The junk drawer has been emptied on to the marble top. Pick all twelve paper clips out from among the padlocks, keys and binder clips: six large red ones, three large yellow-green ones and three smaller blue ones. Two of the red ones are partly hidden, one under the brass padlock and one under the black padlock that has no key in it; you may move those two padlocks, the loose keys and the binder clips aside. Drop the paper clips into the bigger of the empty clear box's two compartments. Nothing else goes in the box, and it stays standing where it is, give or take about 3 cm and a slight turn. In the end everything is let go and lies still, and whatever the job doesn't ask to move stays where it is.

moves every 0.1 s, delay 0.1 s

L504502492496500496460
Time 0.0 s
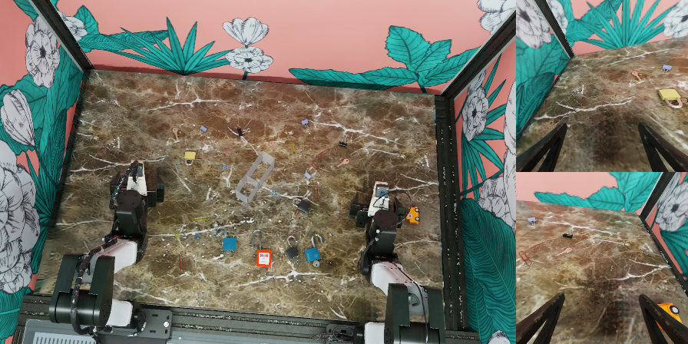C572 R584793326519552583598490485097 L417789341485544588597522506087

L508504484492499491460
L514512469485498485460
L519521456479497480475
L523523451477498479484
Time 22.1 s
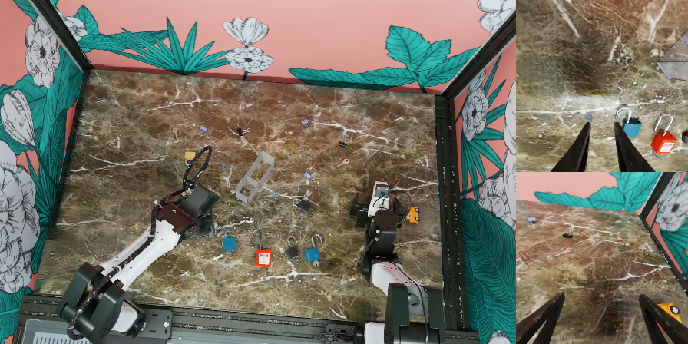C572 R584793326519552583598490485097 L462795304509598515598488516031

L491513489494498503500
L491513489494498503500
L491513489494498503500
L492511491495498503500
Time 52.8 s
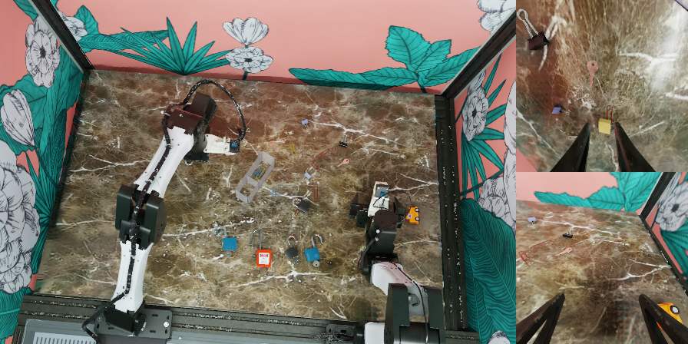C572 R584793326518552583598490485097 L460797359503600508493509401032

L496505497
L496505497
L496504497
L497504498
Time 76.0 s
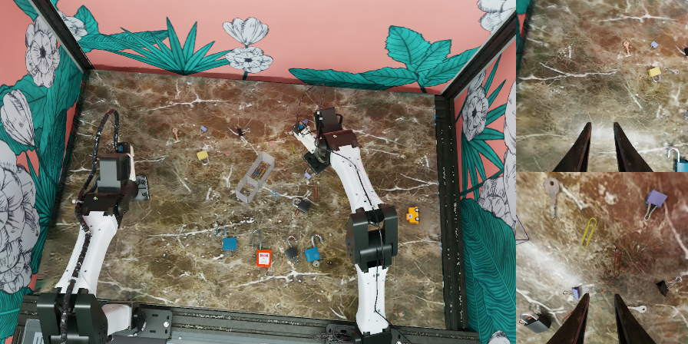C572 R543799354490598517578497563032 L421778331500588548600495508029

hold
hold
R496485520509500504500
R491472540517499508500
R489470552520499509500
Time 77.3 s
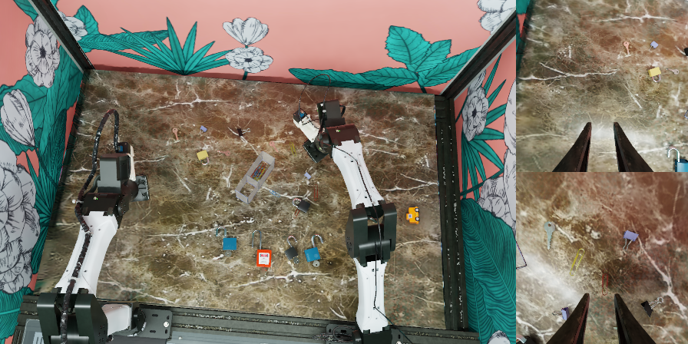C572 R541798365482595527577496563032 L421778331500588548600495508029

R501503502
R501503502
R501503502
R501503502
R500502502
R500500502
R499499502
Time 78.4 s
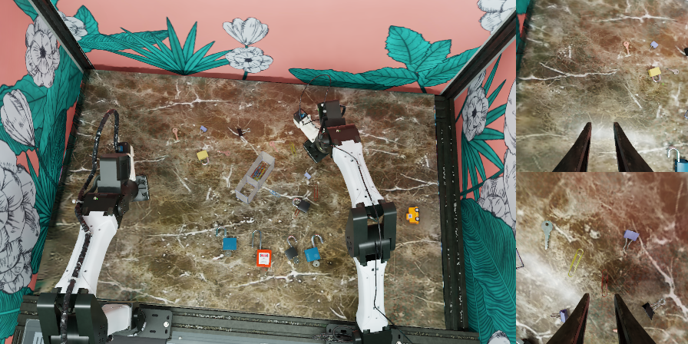C572 R541799365482595527577497563032 L421778331500588548600495508029

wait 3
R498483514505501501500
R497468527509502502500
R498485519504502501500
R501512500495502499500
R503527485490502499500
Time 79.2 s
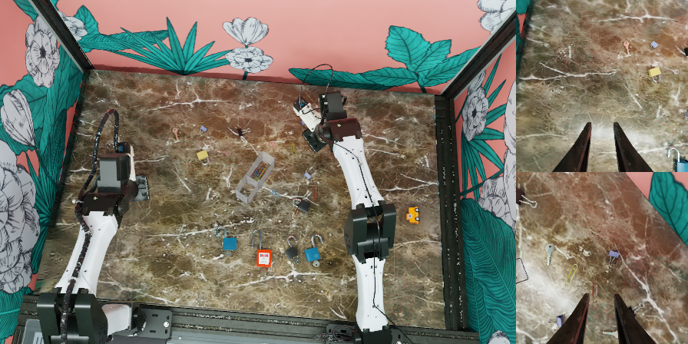C572 R540794372481592534578493563032 L421778331500588548600495508029

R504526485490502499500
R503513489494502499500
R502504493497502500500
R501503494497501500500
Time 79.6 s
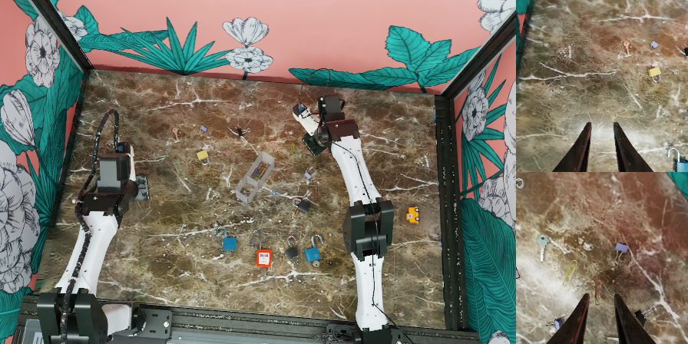C572 R541798370482594529578496563032 L421778331500588548600495508029

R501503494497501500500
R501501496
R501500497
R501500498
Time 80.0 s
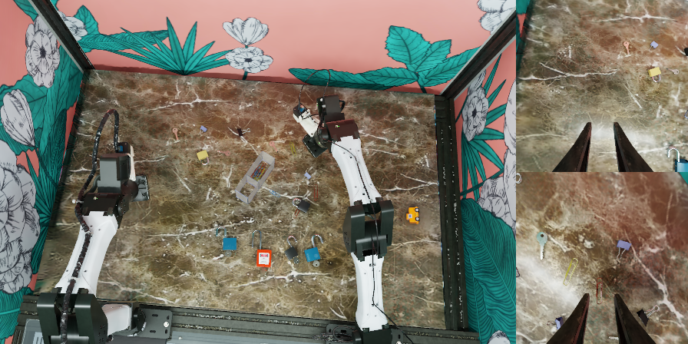C572 R541799369482594528578497562032 L421778331500588548600495508029

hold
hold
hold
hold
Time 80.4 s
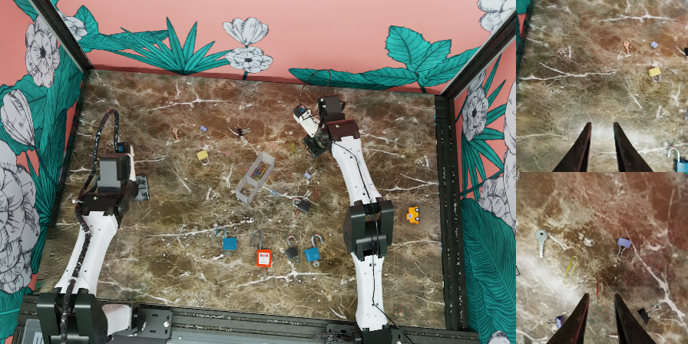C572 R541799368482595526578498562032 L421778331500588548600495508029

hold
R500504500499500499500
R501510500498500499500
R501515499497500499500
R501519499497500499500
R501517499497500499500
R500514500
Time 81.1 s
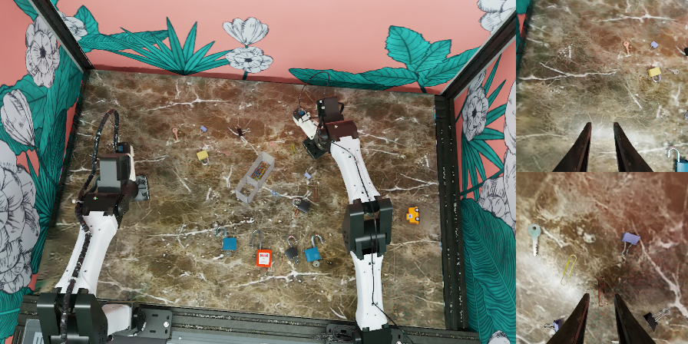C572 R541803367483596523578499562032 L421778331500588548600495508029

R500513500498500499500
R500512500
R500511500
R500507501
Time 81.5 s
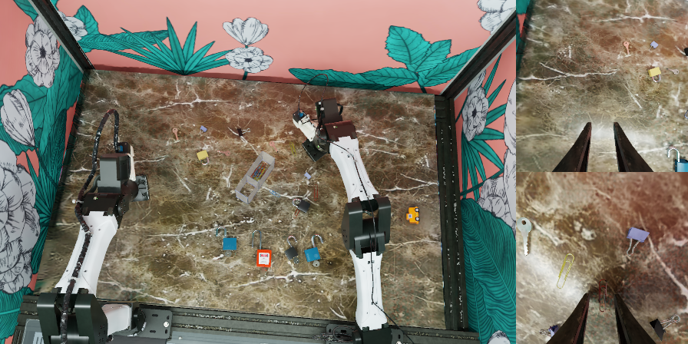C572 R541806367483596522578500562032 L421778331500588548600495508029

R500506501
R500506501
R500506501
R500506501
R500506501
R500506501
R500506501
R500506501
R500506501
R501505501
R501505502
R501505502500500499476
R501505501499500499476
R501505500499500499488
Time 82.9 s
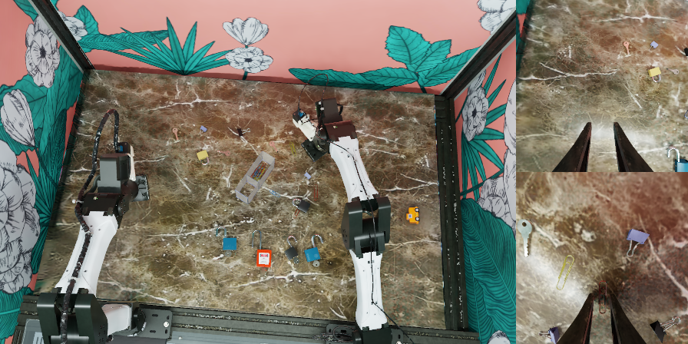C572 R541806368482596523578500562009 L421778331500588548600495508029

R502505497
R502505496
R501505496
R500488495498513502500
R500472494498525505500
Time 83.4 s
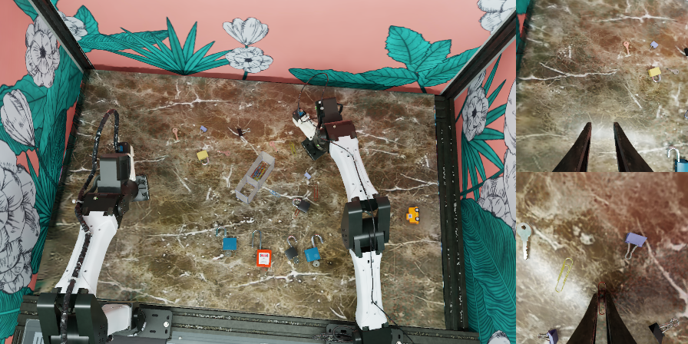C572 R541806368482596523582501558009 L421778331500588548600495508029

R494455488496543509500
R488439481495555512500
R474423474496557514500
R461408474500554516500
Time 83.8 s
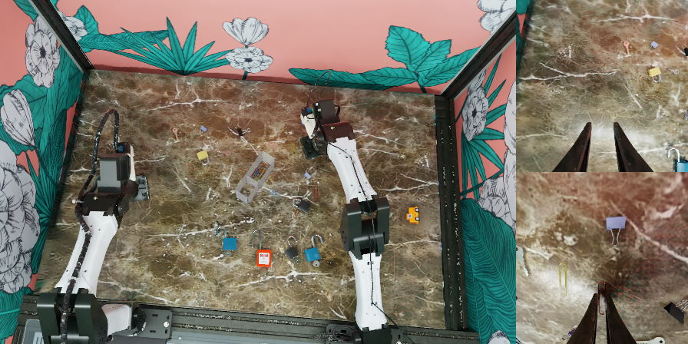C572 R539803364488597521598508519009 L421778331500588548600495508029

R451406473503550517500
R448413469502548518500
R446422468502542518500
R445427470502538519500
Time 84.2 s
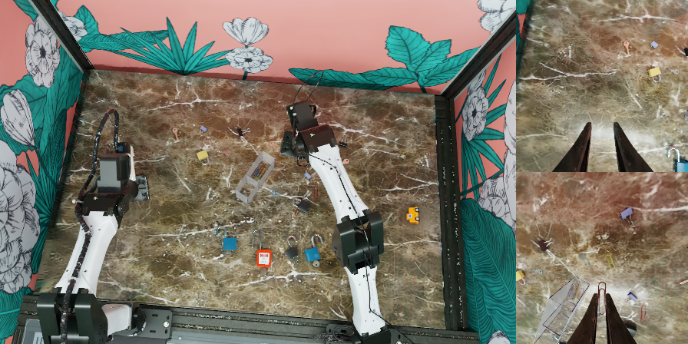C572 R520785356485595527595521476009 L421778331500588548600495508029

R450444475502529515500
R455455480502522512500
R474472484500515507500
R489488486498510503500
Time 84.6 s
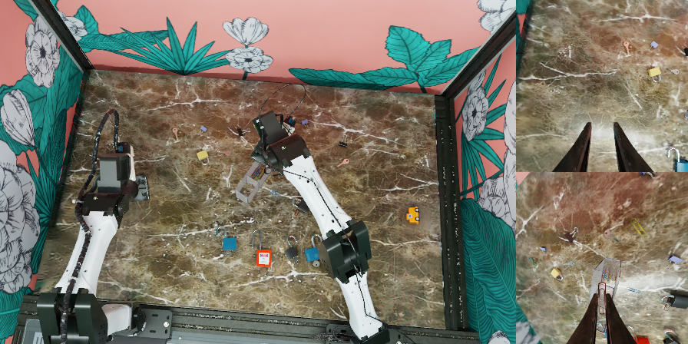C572 R503780349482595527585529456009 L421778331500588548600495508029

R499491491498507501500
R504490494499504500500
R504487496
R504484496
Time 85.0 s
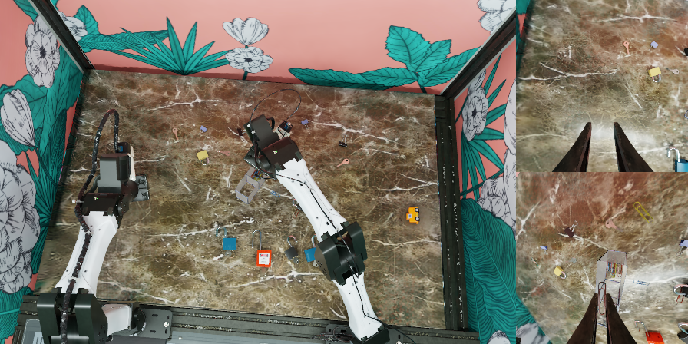C572 R502782347483595525583527451009 L421778331500588548600495508029

R503483497
R503483497
R503483498
R502483499
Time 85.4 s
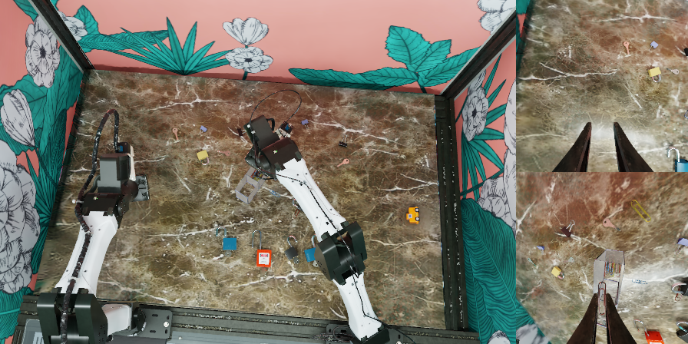C572 R503782346485596524583526450009 L421778331500588548600495508029

R501483500503500502500
R500483501503500502500
R499484501503500502500
R499489501
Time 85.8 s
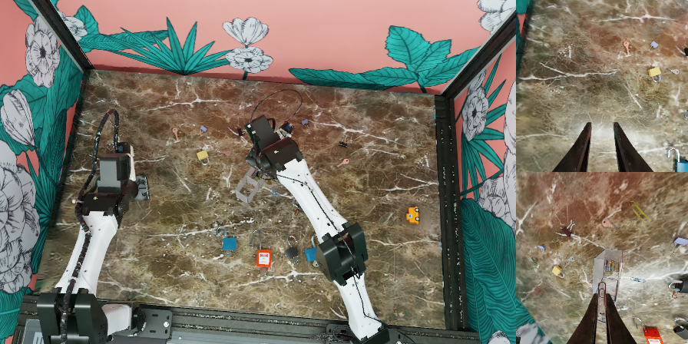C572 R503779346484595526583527450009 L421778331500588548600495508029

R499495501
R499498501
hold
hold
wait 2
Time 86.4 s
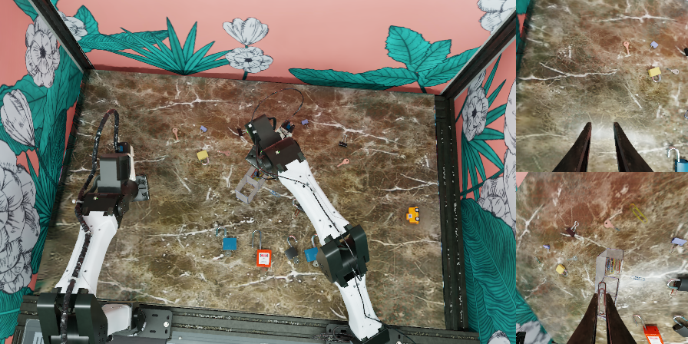C572 R503778346483595526582528451009 L421778331500588548600495508029

hold
hold
R500500500500500500524
R500500500500500500524
R500500500500500500513
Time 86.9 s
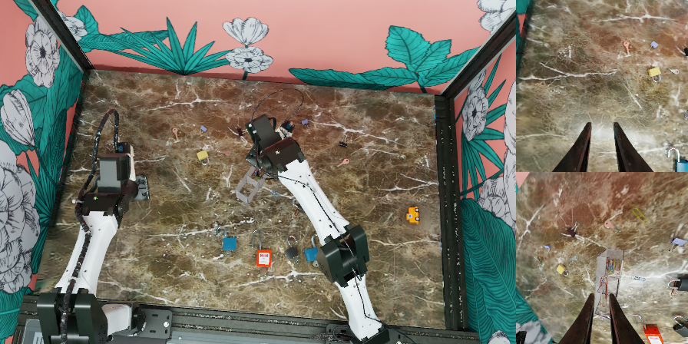C572 R503778346483595526582528451032 L421778331500588548600495508029

hold
hold
hold
R502480506508493501500
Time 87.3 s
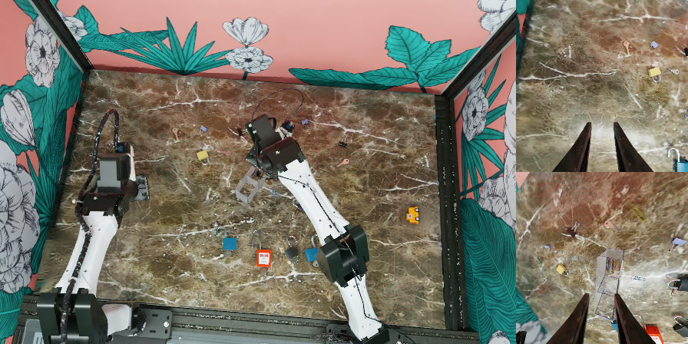C572 R503778346483595526583528451032 L421778331500588548600495508029

R504459511516486501500
R526460506518478496500
R548473500516473489500
R564508491507473483500
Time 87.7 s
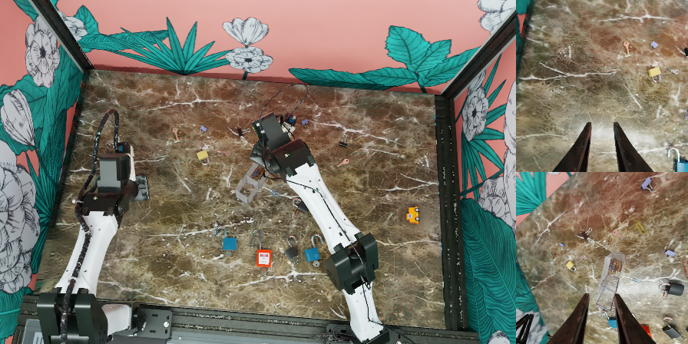C572 R513765345480591537590531470032 L421778331500588548600495508029

R568535489501474480500
R563558485494475480500
R558567482490477482500
R545570483487480486500
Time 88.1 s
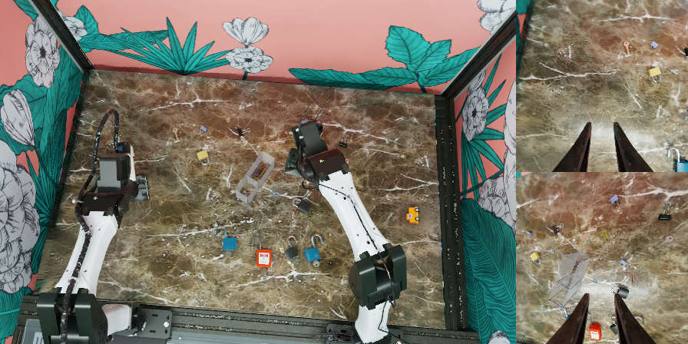C572 R533777340490595528598515485032 L421778331500588548600495508029

R535572484486484489500
R520561483485488492500
R513559479483491493500
R507546481485494495500
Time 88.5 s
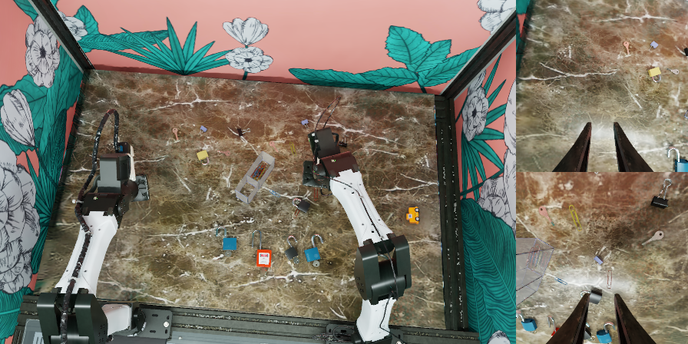C572 R541790337495598517600506496032 L421778331500588548600495508029

R506534483488496496500
R505527485491497497500
R505525486491498497500
R505525487492498497500
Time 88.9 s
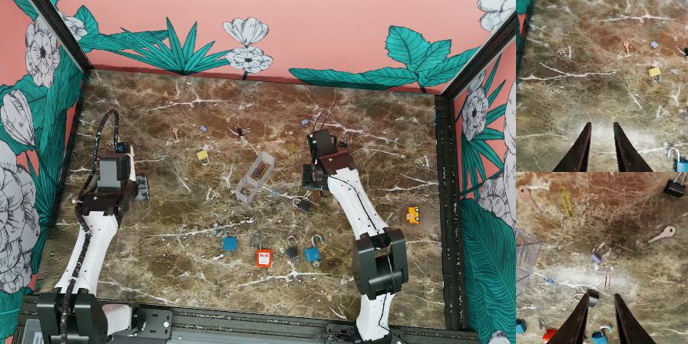C572 R541793336495599515600505498032 L421778331500588548600495508029

R505525487492499497500
R504523487492499498500
R503516491494500498500
R502506496
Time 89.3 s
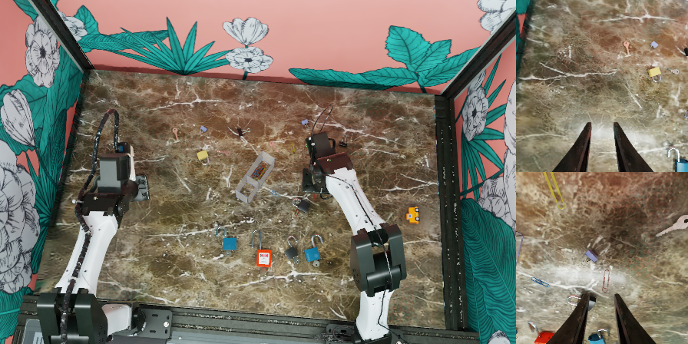C572 R542799333498600507600502499032 L421778331500588548600495508029

hold
hold
hold
hold
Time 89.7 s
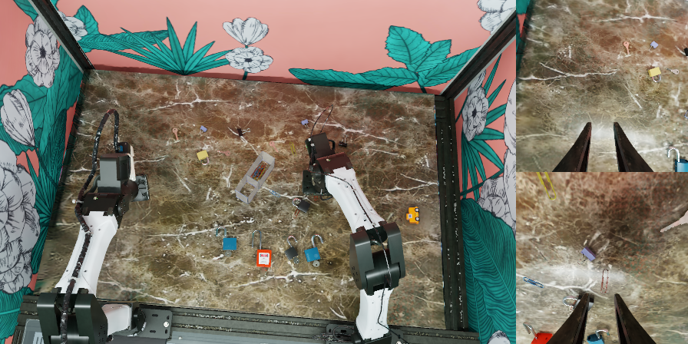C572 R543800332498600506600502498032 L421778331500588548600495508029

hold
R500504505500502500500
R501509509498504500500
R501515507497504500500
R501517504496503499500
R500514499496502499500
R499511499497501500500
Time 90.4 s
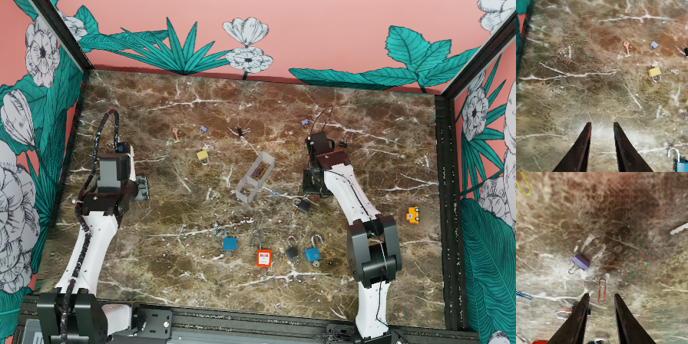C572 R544805332500600501600500496032 L421778331500588548600495508029

R499508500
R499507501499501500500
R499507500
R499507501
R499506501
R499506501
R498506501
R499507501
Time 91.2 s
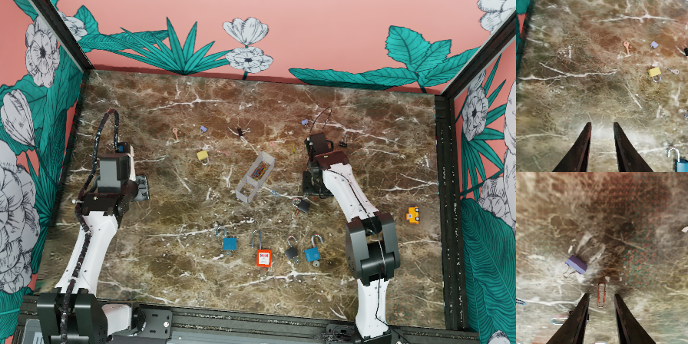C572 R544806332500600500600500496032 L421778331500588548600495508029

R499506501
R499506501
R499506501
R499506501
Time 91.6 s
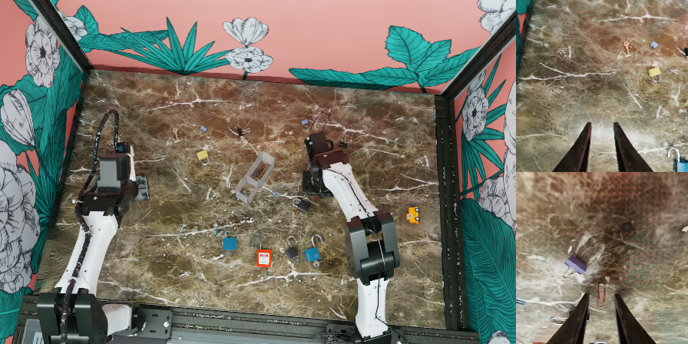C572 R544806332500600499600500496032 L421778331500588548600495508029

R499506501
R499506501
R499506501
R499506501500500500476
R499506501500500500476
R500506500500500500488
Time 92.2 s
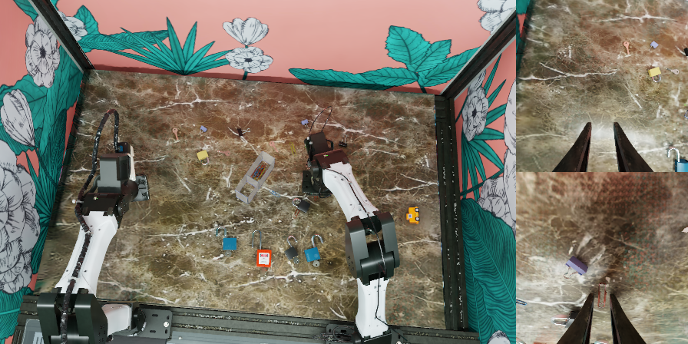C572 R544806333500600500600500495009 L421778331500588548600495508029

R500506498
R500506499
R500506498
R497487499502508501500
R495468499506516502500
R481437508512525507500
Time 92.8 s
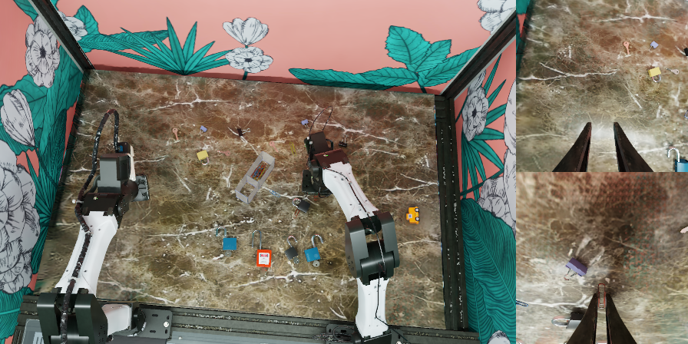C572 R544806333500600500599500486009 L421778331500588548600495508029

R469407516519531511500
R450388523523530515500
R436384525525527518500
R429411520519522518500
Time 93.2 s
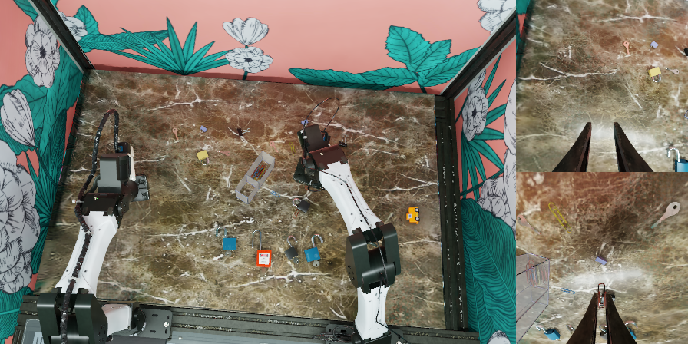C572 R531784341493598519592514464009 L421778331500588548600495508029

R428439514511518517500
R434463514507514514500
R440480516504510512500
R464507504498507506500
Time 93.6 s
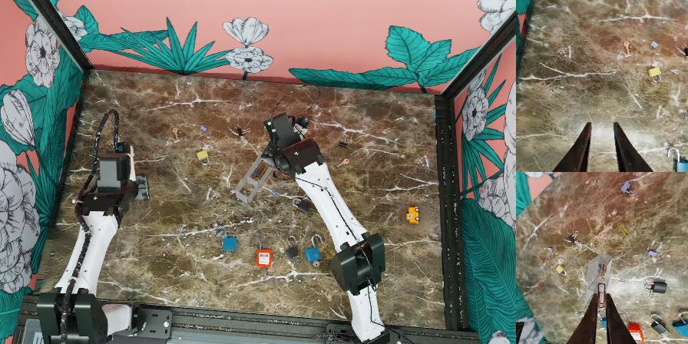C572 R508772347483593532584531455009 L421778331500588548600495508029

R483522495494504501500
R495514491495502500500
R498502493
R498491495
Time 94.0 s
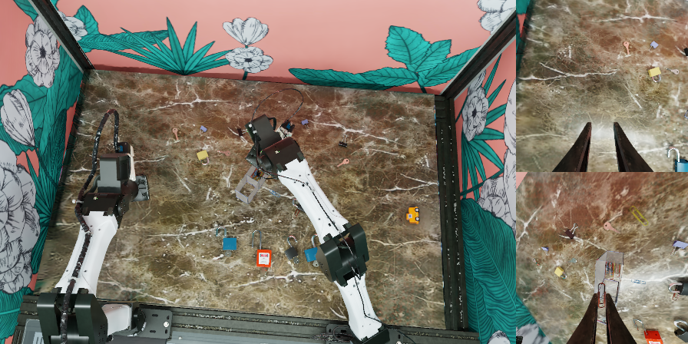C572 R504781346485595526582527450009 L421778331500588548600495508029

R498486497
R498485497
R498485497
R499486498
R499486498
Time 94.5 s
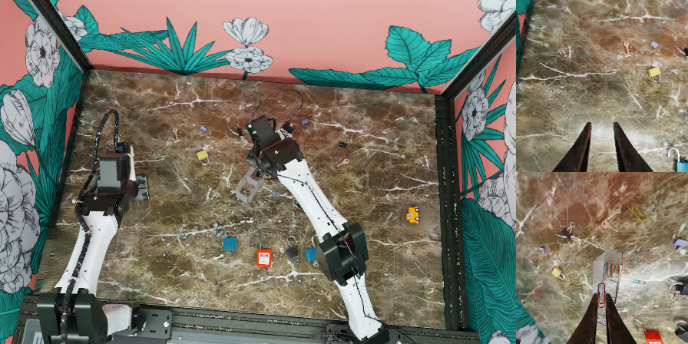C572 R504781346484595525582527450009 L421778331500588548600495508029

R500486498
R500486499
R500487500
R500492501
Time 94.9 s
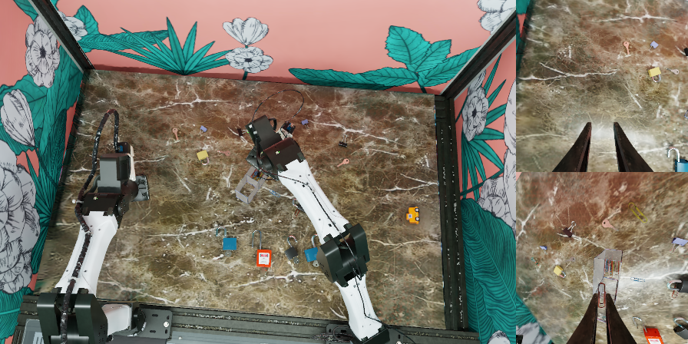C572 R504778346483595527582528450009 L421778331500588548600495508029

R500497501
hold
hold
hold
R499501501500500500523
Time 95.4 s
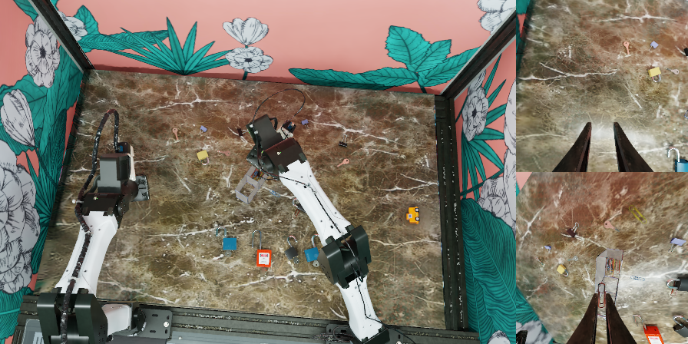C572 R504778346483595527582529450009 L421778331500588548600495508029

R499501501500500500523
R499501501500500500514
hold
hold
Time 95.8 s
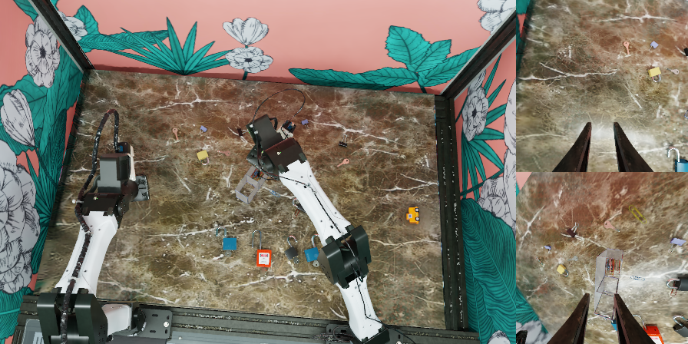C572 R504778346483595527582529450031 L421778331500588548600495508029

hold
R499479505507499503500
R498459509514497506500
R510459496515495504500
R522465482513493502500
